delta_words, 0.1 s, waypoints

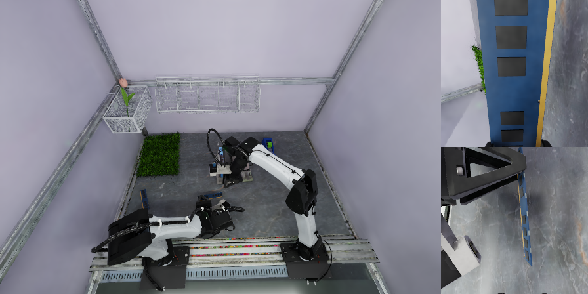R 26 721 367, -43 85 -30, -15 25 95, 25. L -87 789 322, -24 43 87, 2 90 -44, 29. Camera 889, 0 77 63, 100 0 0

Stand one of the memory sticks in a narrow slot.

R left 1 away 1 tipaway 0 close 1 L right 20 up 18 away 6 tipaway 7 cw 3 tipleft 2 close 29
